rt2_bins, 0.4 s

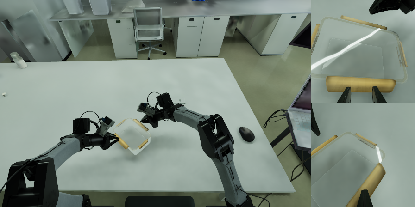R 430 90 111, 8 84 -53, 100 -9 -1, 0. L 322 225 109, 45 -65 -61, -65 -71 27, 30. Camera -106 -6 817, 69 2 -72, 1 -100 -3

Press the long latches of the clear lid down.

0 128 128 129 128 127 128 255 128 128 128 128 128 128 211
